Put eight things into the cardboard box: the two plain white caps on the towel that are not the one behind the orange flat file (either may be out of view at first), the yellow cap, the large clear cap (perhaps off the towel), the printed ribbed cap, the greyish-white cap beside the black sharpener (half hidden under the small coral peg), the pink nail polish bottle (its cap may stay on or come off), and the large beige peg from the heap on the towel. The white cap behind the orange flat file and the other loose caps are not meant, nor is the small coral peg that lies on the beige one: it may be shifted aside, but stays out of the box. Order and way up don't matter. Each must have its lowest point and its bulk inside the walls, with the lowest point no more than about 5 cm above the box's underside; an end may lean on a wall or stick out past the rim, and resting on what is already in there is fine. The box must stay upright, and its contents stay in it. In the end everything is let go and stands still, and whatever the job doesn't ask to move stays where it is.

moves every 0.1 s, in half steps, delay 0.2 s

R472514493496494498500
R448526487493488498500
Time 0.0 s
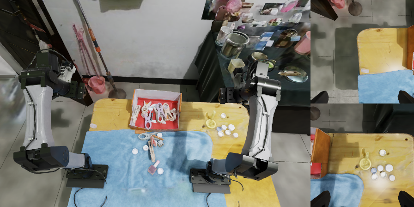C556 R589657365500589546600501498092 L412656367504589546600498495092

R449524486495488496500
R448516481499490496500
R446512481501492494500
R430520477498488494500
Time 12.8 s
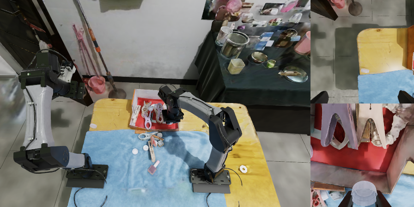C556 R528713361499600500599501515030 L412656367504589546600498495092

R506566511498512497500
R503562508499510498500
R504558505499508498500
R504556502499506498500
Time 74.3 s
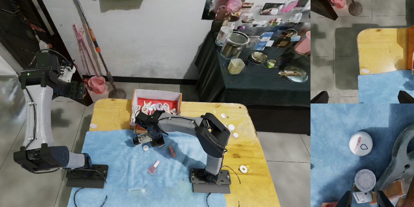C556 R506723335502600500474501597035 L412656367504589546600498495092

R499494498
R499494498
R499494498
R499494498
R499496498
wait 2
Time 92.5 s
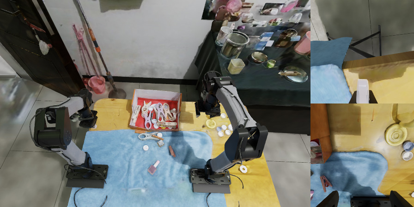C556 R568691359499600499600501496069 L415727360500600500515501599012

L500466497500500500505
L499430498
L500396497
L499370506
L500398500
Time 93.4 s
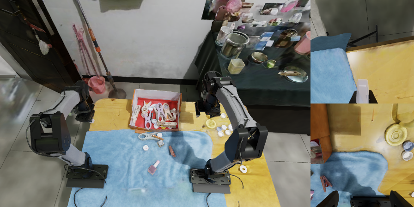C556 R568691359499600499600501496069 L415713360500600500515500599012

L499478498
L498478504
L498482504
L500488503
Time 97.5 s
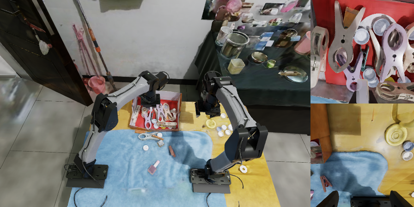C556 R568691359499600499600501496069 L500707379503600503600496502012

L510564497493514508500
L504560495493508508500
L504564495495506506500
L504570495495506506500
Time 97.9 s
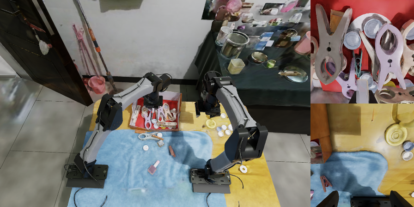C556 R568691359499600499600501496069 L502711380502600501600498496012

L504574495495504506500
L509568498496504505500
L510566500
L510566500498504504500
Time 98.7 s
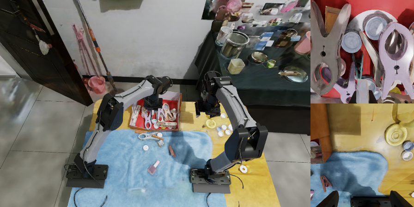C556 R568691359499600499600501496069 L502716379502600500600499495012

L505554496496504505500
L505554496496504505500
L505548496496504505500
L503534498
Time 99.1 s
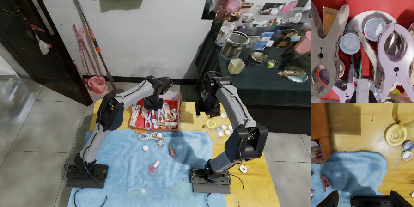C556 R568691359499600499600501496069 L502718379501600500600499495012

L500514500
hold
hold
hold
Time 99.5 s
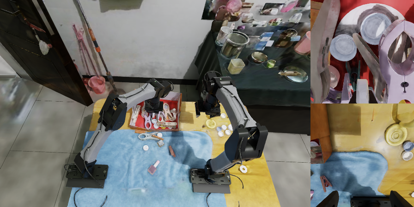C556 R568691359499600499600501496069 L503723378499600498600500493012

L498498501500498500514
L498498501500498500511
L498496501500498500506
L498496501
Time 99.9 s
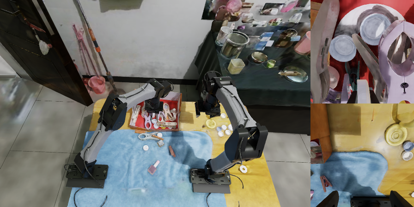C556 R568691359499600499600501496069 L503723379500600498600500493023

L498496501
L498496501
L499464498
L499432498
L498424471500506500505
L495432441500512500505
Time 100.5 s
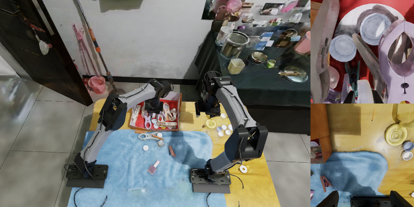C556 R568691359499600499600501496069 L503720379500600499600500493023

L487450410496518505500
L491448399498522501507
L501446404504524495507
L500454410505522494500
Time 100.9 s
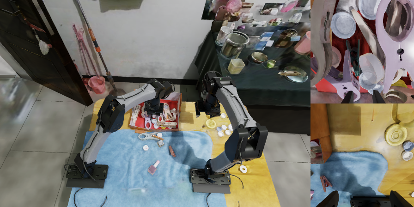C556 R568691359499600499600501496069 L502716368496600496599503487030

L504464439507516490500
L508470441507518490506
L510472437507518490506
L508472421507522490500
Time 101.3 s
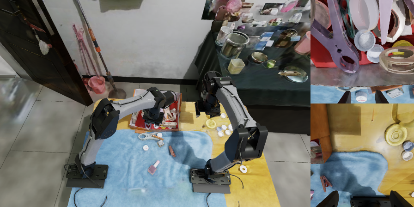C556 R568691359499600499600501496069 L501714355495600496597504477036

L511470439507518490500
L510468437506516488507
L510470437506516488507
L504474422506518491500
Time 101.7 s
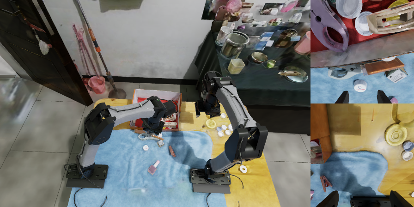C556 R568691359499600499600501496069 L501714343495600496594503467042

L506472435504516489500
L507474437504514489506
L505476434504512489506
L503478420503514490500
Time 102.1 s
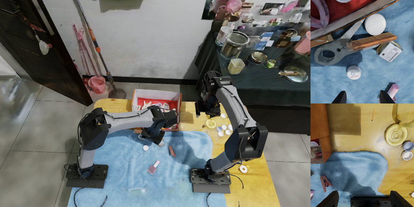C556 R568691359499600499600501496069 L501713331495600497590503456048

L505476434503510490500
L508474434503510490507
L507476432503510490507
L501478419501512492500
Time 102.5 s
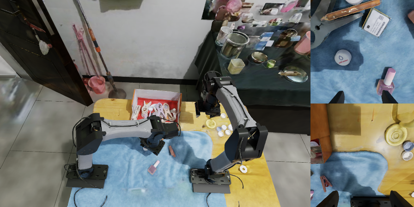C556 R568691359499600499600501496069 L501713320495600498585503448054

L501478432501510492500
L501494442501508492505
L503510450500506490505
L501518452501506492500
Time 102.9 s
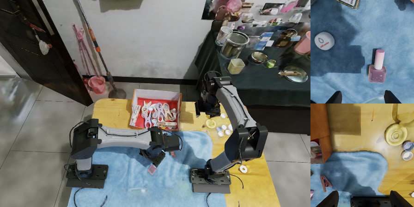C556 R568691359499600499600501496069 L501714308495600499580503440059

L508514454502506489500
L514500469500502487500
L513502488500498487500
L512504496500496490500
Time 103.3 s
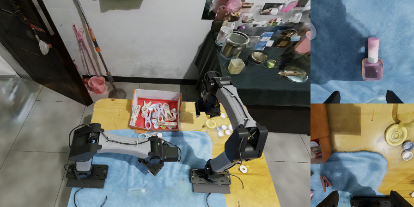C556 R568691359499600499600501496069 L499719301494600499576504436061

L508508497501496492500
L508508497500496493500
L508510497500496493500
L508510497501496494500
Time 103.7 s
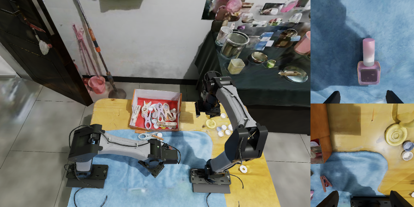C556 R568691359499600499600501496069 L500722301496600499577502436061

L505512496501496494500
L505512496
L504508495
L505502496
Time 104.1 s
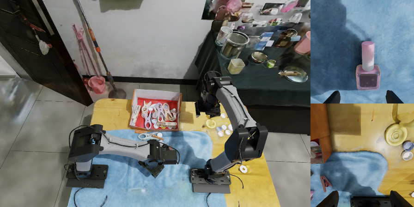C556 R568691359499600499600501496069 L500724301498600499577501437061

L505500496
L502500496
hold
hold
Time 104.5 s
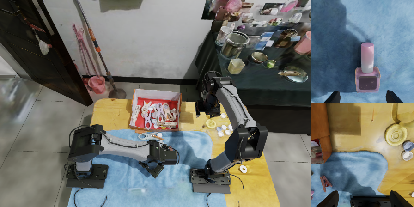C556 R568691359499600499600501496069 L500724301499600499577500437061

hold
hold
hold
hold
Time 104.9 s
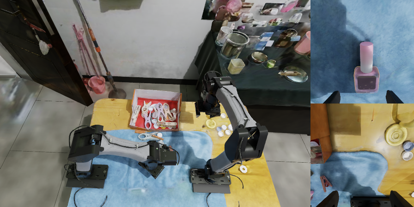C556 R568691359499600499600501496069 L500724301499600499578500437061

hold
L506502501
L513504500500498500500
L513518500
L511532502
L511536502
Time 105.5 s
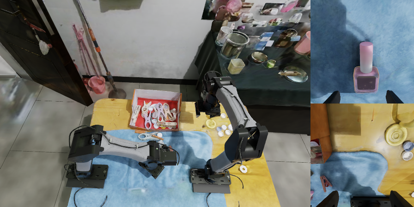C556 R568691359499600499600501496069 L501725300499600499579501438061

L506536501
L503528500
L504520499
L504514499
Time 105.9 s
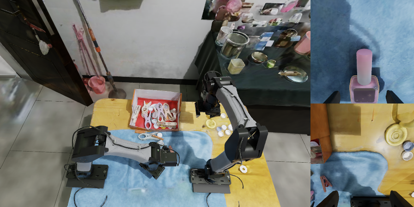C556 R568691359499600499600501496069 L501729301499600499579500438061

L503512500
L500510500500500503495
L498510501500500503495
L498510501500500503490
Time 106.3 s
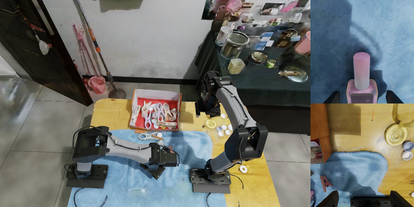C556 R568691359499600499600501496069 L502730300500600500579499438060

L498508501500500503490
L498504501500500503490
L500500500500500500490
L501498502500500500490
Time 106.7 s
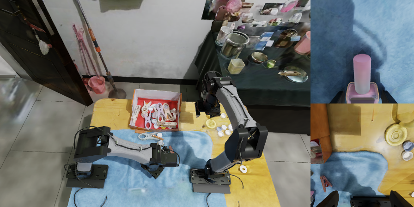C556 R568691359499600499600501496069 L502731300499600499579500438046

L501498502500500500490
L501498502500500500490
L501498502500500500490
L501498502500500500495
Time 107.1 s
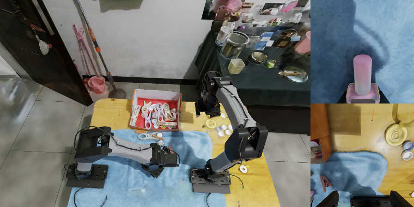C556 R568691359499600499600501496069 L502731300499600499579501438035

L500498500500500500495
L500460500500500500495
L501424502500500500505
L501388502
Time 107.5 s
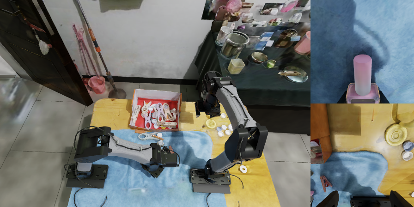C556 R568691359499600499600501496069 L502731300499600499579501438034

L503362500
L493388500
L484424499
L477460500
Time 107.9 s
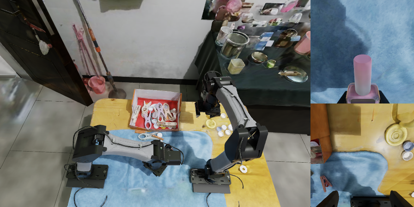C556 R568691359499600499600501496069 L505717300500600500579500439034

L482472499
L490472500
L496472501
L498472501
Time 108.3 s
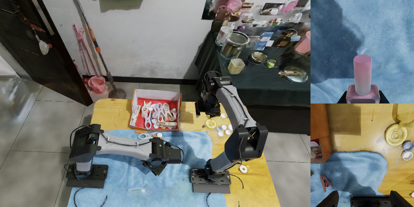C556 R568691359499600499600501496069 L502716300497600499579502439034

L503476500500500493500
L504484499
L502494499
hold
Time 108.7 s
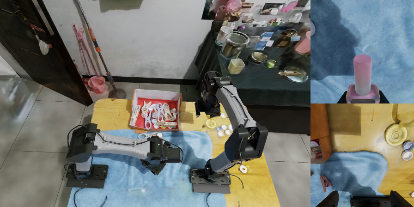C556 R568691359499600499600501496069 L502712300499600499579500439034

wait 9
L493502528500492500500
L485502556500484500500
L476502581500476500500
L469504591500472500500
L465504586501474502500
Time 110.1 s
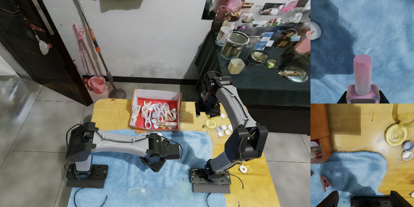C556 R568691359499600499600501496069 L501712307499600499583500445034

L474506555501484502500
L475508554501486502500
L471508562498484501500
L466506581498478501500
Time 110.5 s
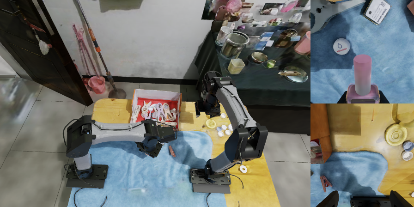C556 R568691359499600499600501496069 L498712318500600499590500456034

L471506562498482501500
L475506556500484500500
L475506559501484502500
L473506573501480502500
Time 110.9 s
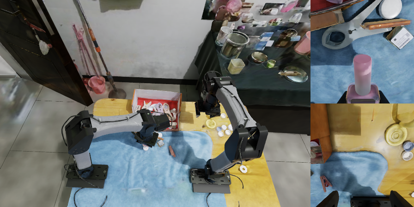C556 R568691359499600499600501496069 L494712330500600499594500467034

L479506561500482500500
L483506563500482500500
L486508568498482501500
L484508582498478501500
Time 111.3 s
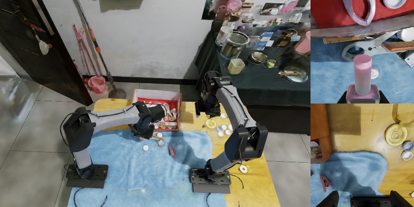C556 R568691359499600499600501496069 L489711339500600499598500478034

L483516563498484504500
L478520557495484506500
L476520561495482506500
L476518578495478506500
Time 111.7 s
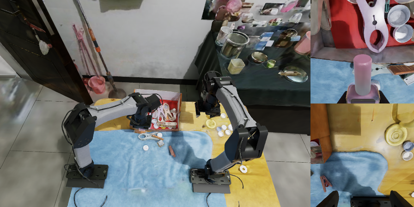C556 R568691359499600499600501496069 L487710351502600501599498489034

L473540570495478506500
L478560547493486508500
L485570524493492508500
L493570520496494505500
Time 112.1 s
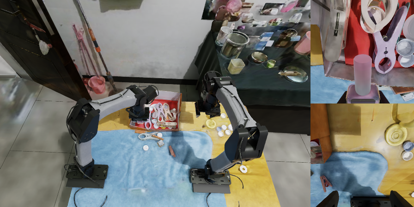C556 R568691359499600499600501496069 L483712362502600501600498501034

L491568514497496502500
L492566509497496502500
L494562505495498504500
L495558504496498505500
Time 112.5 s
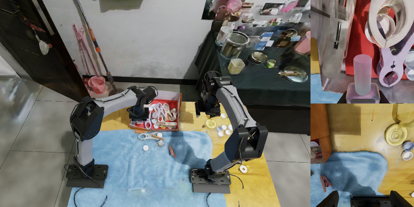C556 R568691359499600499600501496070 L483717363501600501600499503034

L494556502496498505500
L492556499496498505500
L493556498495498504500
L493552498495498504500
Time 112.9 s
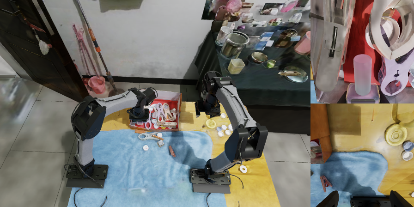C556 R568691359499600499600501496070 L483721364502600501600498503034

L493546498494498505500
L492540499495498506500
L490538497495498506500
L490536497495498506500
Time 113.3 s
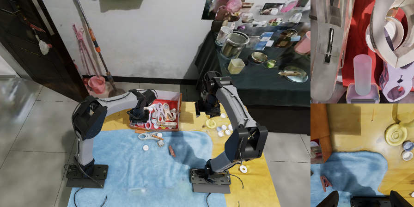C556 R568691359499600499600501496070 L484723364502600501600498503034

L492536496495498504500
L492532496495498504500
L493520498
L497506502
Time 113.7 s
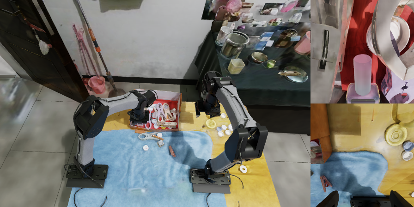C556 R568691359499600499600501496070 L483726363500600499600500503034

hold
hold
hold
hold
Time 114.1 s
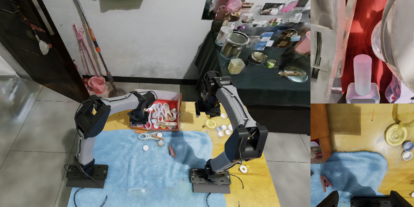C556 R568691359499600499600501496070 L483727364500600499600500503034

hold
L499498498500500500514
L500498500500500500509
hold
hold
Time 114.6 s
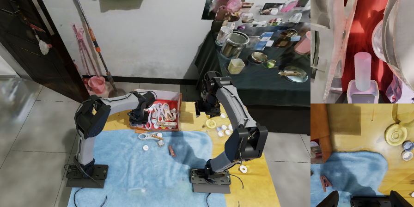C556 R568691359499600499600501496070 L483727363501600499600500503045

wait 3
L498466501
L498434501
L504400479501502502500
L514372459503504500500
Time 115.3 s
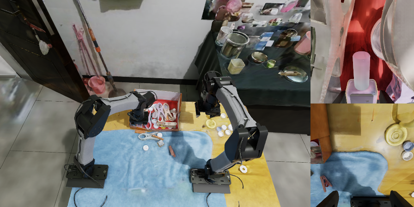C556 R568691359499600499600501496070 L482726363500600498600500503044

L517394430503506500506
L521426409503508500506
L520460397501508502500
L507482420
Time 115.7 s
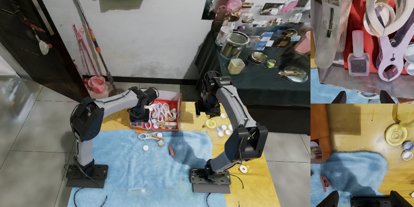C556 R568691359499600499600501496070 L486713357501600500600499500049

L505490424498502504506
L511486422501500502506
L517484410502502499500
L518482424
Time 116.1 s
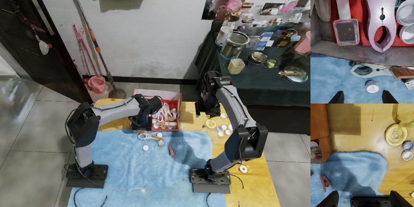C556 R568691359499600499600501496070 L488713345499600498600501497054

L514502439503500498500
L511522452503500498500
L514534455
L520530460505502494500
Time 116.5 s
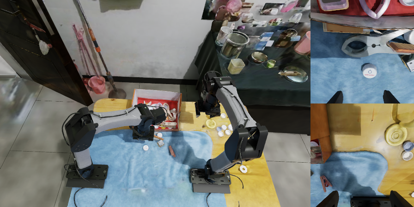C556 R568691359499600499600501496070 L489715333496600497600503494054

L523514478506500491500
L520514490506498491500
L516514498506498491500
L512518496505500494500
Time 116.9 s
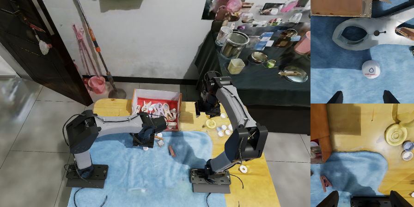C556 R568691359499600499600501496070 L490720329497600497600503493054

L510518497504500495500
L513516498
L512516496
L509520496
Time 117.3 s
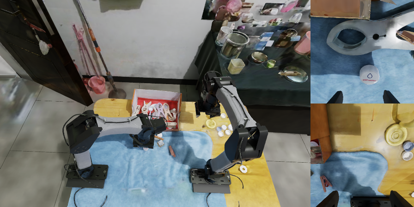C556 R568691359499600499600501496070 L491723329499600498600501494054

L506522495
L506520495
L505514494
L505510494
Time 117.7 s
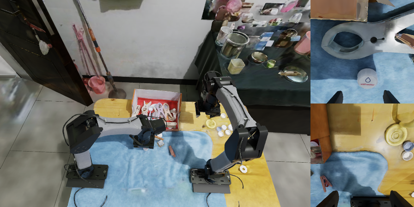C556 R568691359499600499600501496070 L491724329500600499600500494054

L505510494
L504510492
L502510493
L502508493
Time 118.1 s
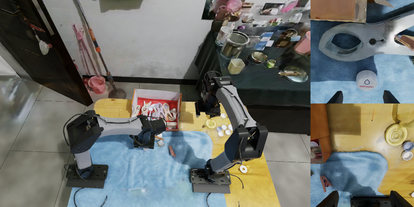C556 R568691359499600499600501496070 L492725329500600499600500494054

L500504497
hold
hold
hold
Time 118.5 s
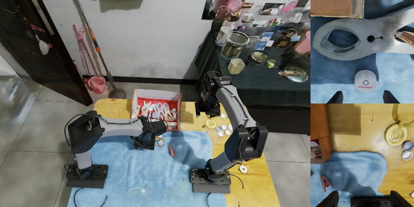C556 R568691359499600499600501496070 L492726328500600499600500493054

L502512503
L506524508
L505528506
L504524505
L504512505
